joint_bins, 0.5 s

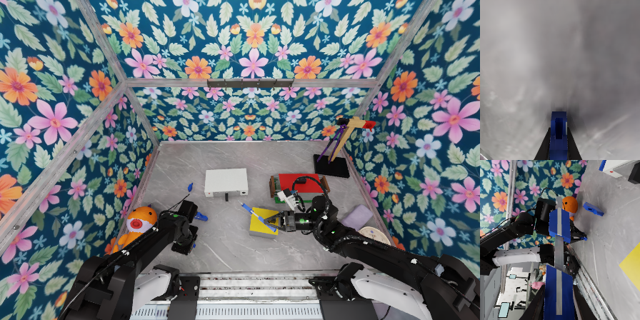R joints 32 66 19 32 -53 59, 180 -36 186, 7 98 -17, 29 -19 -94, 26. L joints -14 70 27 -46 1 -88, 148 271 13, 0 0 -100, 96 -26 0, 13. Camera -44 63 804, 63 0 -77, 0 -100 0

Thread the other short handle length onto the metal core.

128 128 128 128 128 128 0 111 123 183 79 129 125 0
